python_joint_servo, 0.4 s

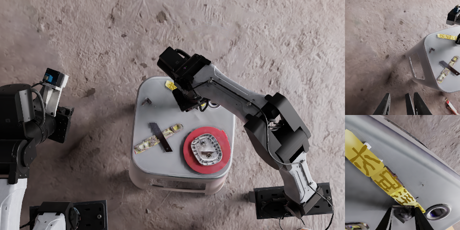R joints 40 125 91 -60 2 19, 300 -61 18, -4 -7 -100, 36 -93 5, 32. L joints -5 61 64 -61 11 17, 258 256 232, 50 -23 -84, -42 -91 0, 34. Camera 60 21 1065, 19 -2 -98, -8 -100 0
right.servo_j([0.704, 2.182, 1.586, -1.054, 0.027, 0.332])
right.gripper.move(0.032)
left.servo_j([-0.089, 1.070, 1.124, -1.072, 0.188, 0.290])
left.gripper.move(0.034)

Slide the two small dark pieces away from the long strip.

right.servo_j([0.557, 2.162, 1.571, -0.994, 0.001, 0.185])
right.gripper.move(0.028)
left.gripper.move(0.036)
